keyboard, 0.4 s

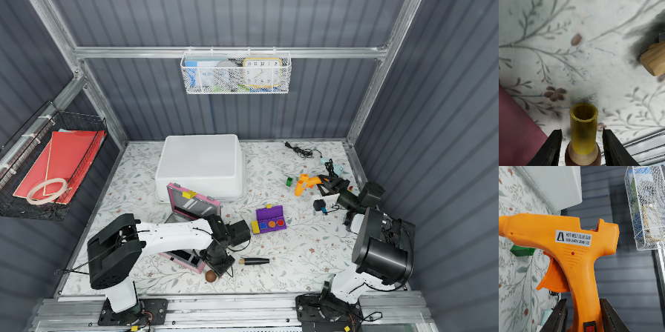R 258 708 517, -61 10 78, 5 -98 17, 29. L -113 840 251, -8 99 -9, 74 0 -67, 39. Camera 867, -1 77 64, 100 1 0

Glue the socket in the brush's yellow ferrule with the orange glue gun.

R> x29 L> f1
